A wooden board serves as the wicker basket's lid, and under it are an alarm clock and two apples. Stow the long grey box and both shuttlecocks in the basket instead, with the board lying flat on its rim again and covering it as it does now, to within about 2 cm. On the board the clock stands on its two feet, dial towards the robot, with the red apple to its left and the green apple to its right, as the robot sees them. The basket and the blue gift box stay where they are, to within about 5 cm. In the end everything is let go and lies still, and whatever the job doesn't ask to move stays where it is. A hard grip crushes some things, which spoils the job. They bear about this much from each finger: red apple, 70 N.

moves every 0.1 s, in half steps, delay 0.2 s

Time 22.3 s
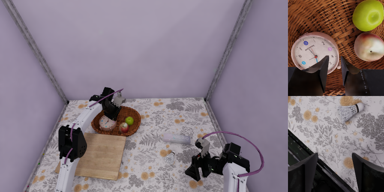C545 R557686314439564547576531557069 L449700397524591534579502439024

R573474530530492470500 L480498441476502511500
R561476527524494473500 L481498445477502509500
R555478526521496477500 L485496449479502507500
R551478523519498478500 L488494458483502506500
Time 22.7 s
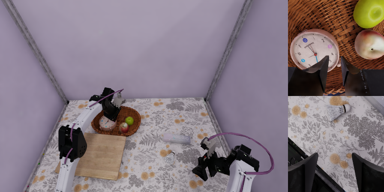C545 R564685315442564550575519563069 L448701395522592531579502439024

R551478525517500480500 L491498464485502504500
R549478525515502480500 L492500473490500503500
R549478525515502480500 L495498481494500501500
R549480523515502480500 L497496490
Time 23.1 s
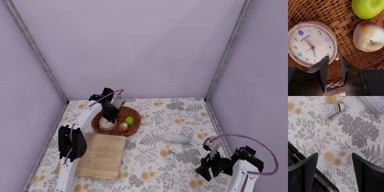C545 R567684316444564552575512565069 L446701391520594526579500439024

R549480523513502482500 L501496494
R543482522512502484500 L501496496
R538482519510502485500 L500496498
R534482519508504487500
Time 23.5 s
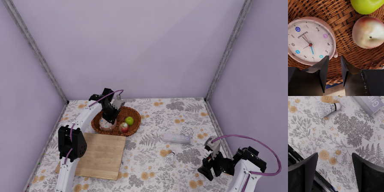C545 R570684316445564554574507567069 L446700390520595524579499438024

R532482519508504489500 L500504498
R532482519508506489500 L500508498
R532482519508506489500 L502506500
R528484518508504489500 L503500505
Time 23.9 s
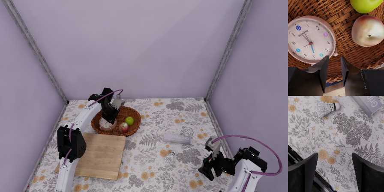C545 R570683316446564554574506567069 L446700389519595523579499438024

R520492513505504493500 L503498506
R513498508 L501498506
R507502505 L501498506
L503498506
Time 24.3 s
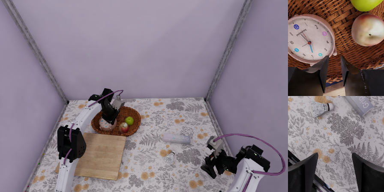C545 R574681318449565557575501566069 L446700389519595523579499438024

L503498505
hold
hold
hold
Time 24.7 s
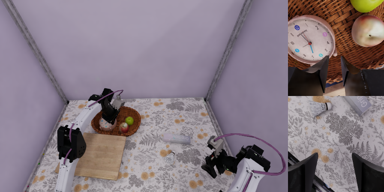C545 R574681319450565557576501565069 L446700389519595524579499438024

hold
hold
hold
hold
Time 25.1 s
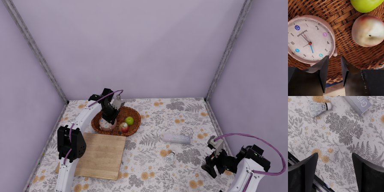C545 R574681319450565557576501565069 L446700389520595524579499438024

L500504500
L500506500
L500506498
L499522504
L501540510
L502552512
L507568509
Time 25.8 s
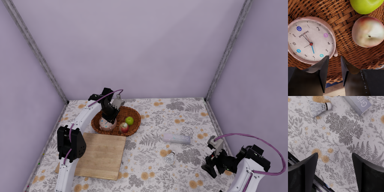C545 R574681319450565557576501565069 L446699390520594526579500438024

L506580503492498503500
L504590499487498504500
L501582494485498504500
L499568492487498504500
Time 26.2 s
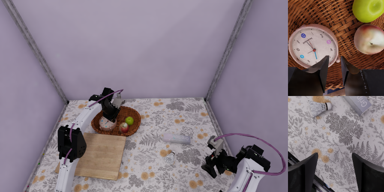C545 R574681319450565557576501565069 L447701393521593529579502439024

L497550490490498503500
L499538490492498503500
L498538488492498503500
L498538486490498503500
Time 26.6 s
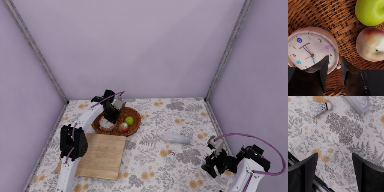C545 R574681319450565557576501565069 L447706394521594528579501438024

L498536486490498503493
L497526490492498503493
L497518492494498501478
L497508494496500501482
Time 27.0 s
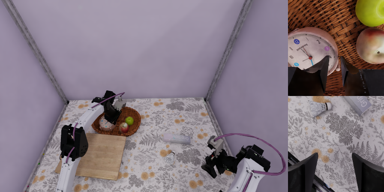C545 R574681319450565557576501565069 L447708393520594526579500439021

L495506493498500502490
L495506495498500502493
L495478491500500502493
L496450487504500501493
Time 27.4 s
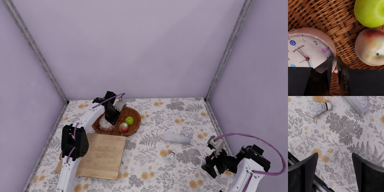C545 R574681319450565557576501565069 L448709393520595525579499439009

L496414483506500499493
L495378477510500499493
L493348475512500498493
L495352481515500496493
L499334494523500493493
L502356500525500493493
L502378502523500495493
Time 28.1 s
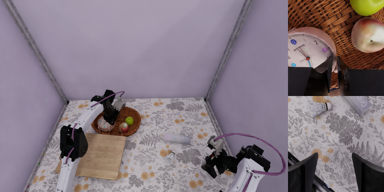C545 R574681319450565557576501565069 L447703389519596522579498439008

L502398502521500495493
L503410505519500495493
L503412506519500495493
L503412508521500495493
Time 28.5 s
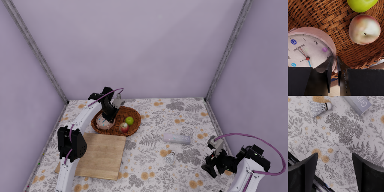C545 R574681319450565557576501565069 L447697388520595523579499439008

L503416508521500495493
L503430506517500496493
L501456506512500498493
L501488506
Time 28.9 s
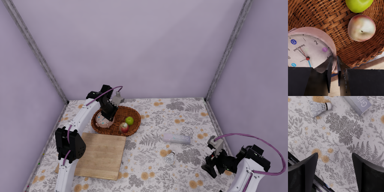C545 R574682319450565557576501565069 L447688389522593530579501439008

L498518502
L498528502494498503493
L498528502494498501493
L500526500494500501493
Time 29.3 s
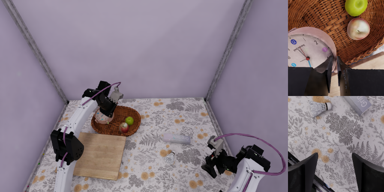C545 R574682319450565557576501565069 L447683389523591534579503439008

L500526500
L500526500
L500526500
L500522500
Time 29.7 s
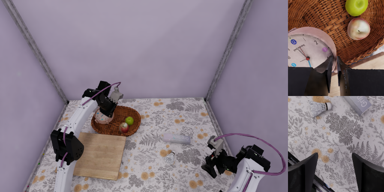C545 R574682319450565557576501565069 L447683389522591534579503439008

L500514500
L500504500
hold
hold
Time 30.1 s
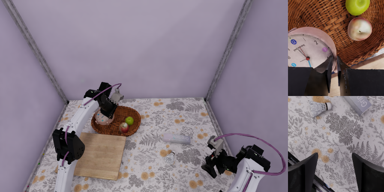C545 R574682319450565557576501565069 L447686389522592532579502439008

hold
L477472491506490497493
L454446484511482495493
L431436474511472495493
L410404482519462495493
L400392490525458493493
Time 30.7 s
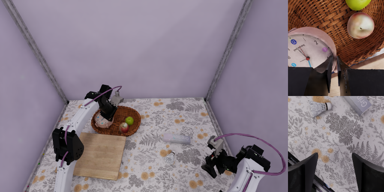C545 R574682319450565557576501565069 L444690385520595526581499442008

L424410498523466495493
L426434492516466498493
L425456486510466499493
L414468476504462499493
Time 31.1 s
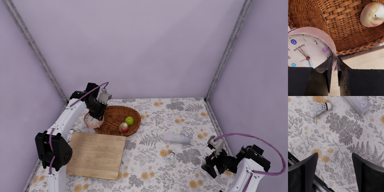C545 R574682319450565557576501565069 L431680383516592536590501456008

L399462472504458499493
L392452475508456499493
L397450472508456501493
L401454470508456501493
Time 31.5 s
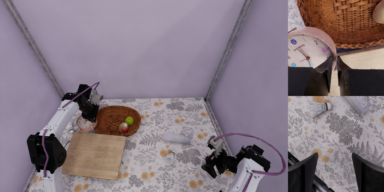C545 R574682319450565557576501565069 L421682380512593534595499469008

L405460469506458503493
L404466465504458503493
L402466464502458502493
L401468460502456502493
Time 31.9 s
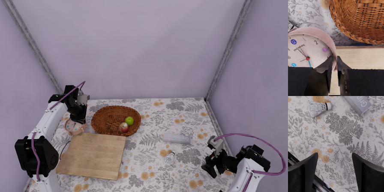C545 R574682319450565557576501565069 L405680376505594535600498491008

L403468458500458502493
L403474454498458502493
L406478453497458504493
L406484451497458504493
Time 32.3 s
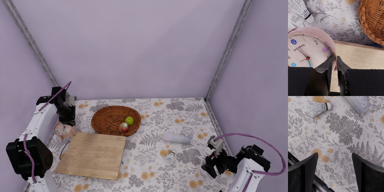C545 R574682319450565557576501565069 L391680372499594533599498510008

L417508454497462504493
L431528458497468504493
L450528471501476504493
L467506487505484507493
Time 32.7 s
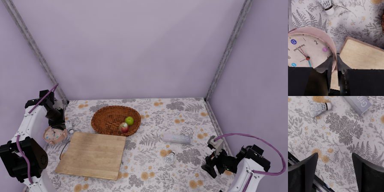C545 R574682319450565557576501565069 L379685366494596527596498528008

L478480501511490508493
L483488506513492508493
L486512502511494508493
L488538496507494507493
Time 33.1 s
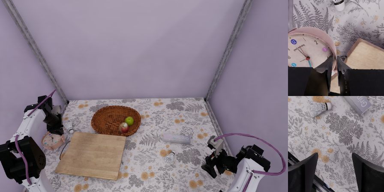C545 R574682319450565557576501565069 L376690365493596526595498532008

L486550498507494507493
L485550506511494508493
L482552512513494508493
L482548512513494508493
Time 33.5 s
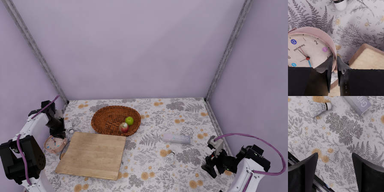C545 R574682319450565557576501565069 L377699362494597524595499532008

L482546514511494508493
L482536514509494505493
L482532514509494505493
L484522510505494505493
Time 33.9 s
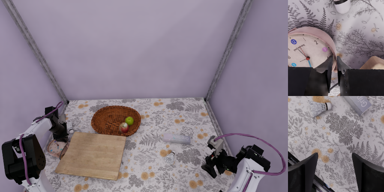C545 R574682319450565557576501565069 L377709362492596527595499532008

L488520502502494502493
L490516497498494500493
L493516495498494500493
L493514495498494500517
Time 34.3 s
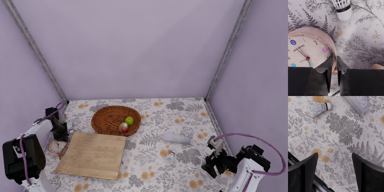C545 R574682319450565557576501565069 L375710364490595530595500532008

L493514495498494500517
L493514495498496500515
L493514491
L493514489496496501500
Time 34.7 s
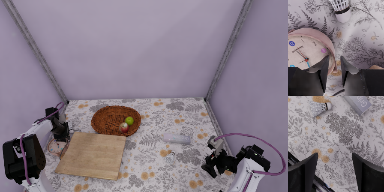C545 R574682319450565557576501565069 L376710365490594531594499533024

L493514489494496501500
L495514489494498501500
L498500484
L499486480
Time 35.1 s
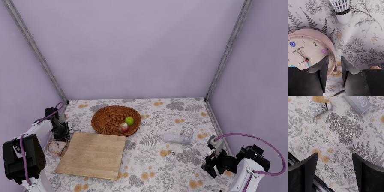C545 R574682319450565557576501565069 L375710365490594532594499534024

L502470474
L504454468
L504454468
L504456472
L506454485
L507454493
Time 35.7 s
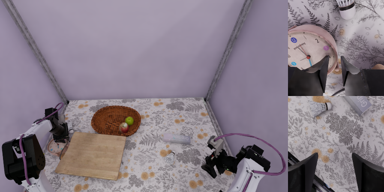C545 R574682319450565557576501565069 L375711362489596527594500535024

L507454495
L506454497
L506456501506502501500
L503462506508502501500
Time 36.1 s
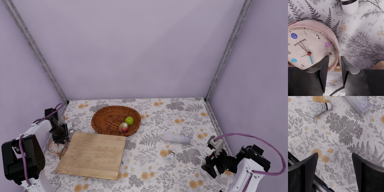C545 R574682319450565557576501565069 L375710361490596526594501535024

L500476512508502501500
L500490512
L500498512
L501500510
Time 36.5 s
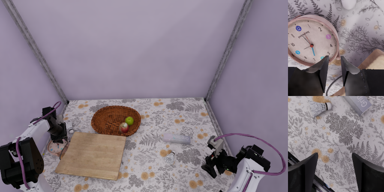C545 R574682319450565557576501565069 L375705360489595528594501535024

L499500510
L499500508
L501502506
L501504506
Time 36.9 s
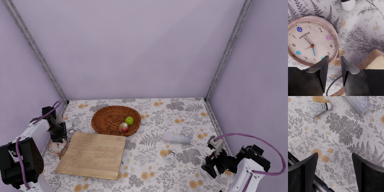C545 R574682319450565557576501565069 L375705360489595528594501535024

L501504504
L499504504
hold
L502504500
L502504498
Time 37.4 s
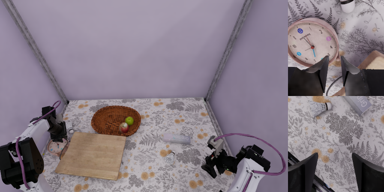C545 R574682319450565557576501565069 L375704361488595529594501535024

L502504498
L500504498
L500504498
L500504498
L502504498
L512470502500508498540
L520436505504516499540
L541398514508528499540
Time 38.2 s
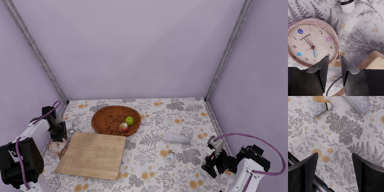C545 R574682319450565557576501565069 L375704361488595530594501535030

L560372516512540498515
L581380513512542498510
L589398510512540498500
L588426504508536497500
